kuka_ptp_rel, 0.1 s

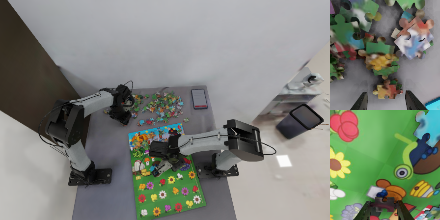R joints 79 85 44 -49 0 -47, 42 -91 21, 0 1 -100, 81 59 1, 36. L joints -26 105 68 -52 0 6, 288 169 24, 0 0 -100, -54 -84 0, 51. Camera -163 -49 876, 51 -2 -86, -5 -100 -1

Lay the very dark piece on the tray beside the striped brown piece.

R: PTP_REL {A1 0.03, A2 0.11, A3 0.03, A4 0.09, A5 0.00, A6 0.03}
R: GRIP(32.0)
L: PTP_REL {A1 -0.01, A2 0.12, A3 0.02, A4 0.02, A5 0.00, A6 -0.01}
L: GRIP(52.4)
